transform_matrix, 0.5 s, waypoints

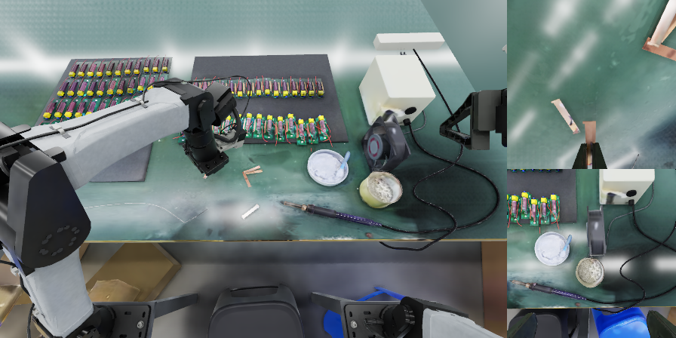R 279 -352 304, 46 0 -89, -1 -100 0, 92. L 345 96 46, -5 3 -100, -76 -65 2, 6. Camera 85 -27 573, 44 2 -90, 0 -100 -2
right matrix: 0.885 -0.005 0.465 0.279 -0.006 -1.000 0.000 -0.352 0.465 -0.002 -0.885 0.304; gripper: 0.092
left matrix: 0.649 -0.759 -0.048 0.345 -0.759 -0.651 0.026 0.096 -0.051 0.019 -0.998 0.046; gripper: 0.006

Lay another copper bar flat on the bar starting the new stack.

right matrix: 0.885 -0.005 0.466 0.279 -0.006 -1.000 0.000 -0.352 0.466 -0.003 -0.885 0.305
left matrix: 0.880 -0.475 -0.009 0.358 -0.475 -0.880 0.006 0.115 -0.010 -0.001 -1.000 0.040; gripper: 0.000
